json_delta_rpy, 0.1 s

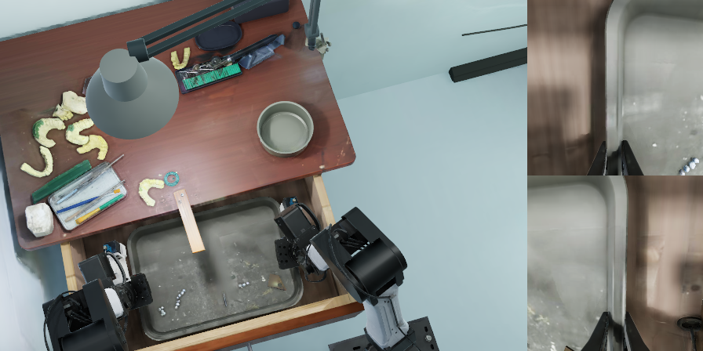R 268 -113 -111, 26 17 -95, -4 -98 -19, 15. L 274 235 -106, 27 -19 -94, -1 -98 20, 14. Camera 9 19 1354, 29 -8 -95, -27 -96 0

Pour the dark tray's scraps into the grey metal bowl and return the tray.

{"right": {"position": {"x": -0.4, "y": -4.4, "z": 13.4}, "rotation": {"roll": 0.0, "pitch": 1.0, "yaw": 0.1}, "grip": 0.00}, "left": {"position": {"x": 0.0, "y": -4.4, "z": 12.6}, "rotation": {"roll": -0.2, "pitch": 1.1, "yaw": -0.2}, "grip": 0.00}}
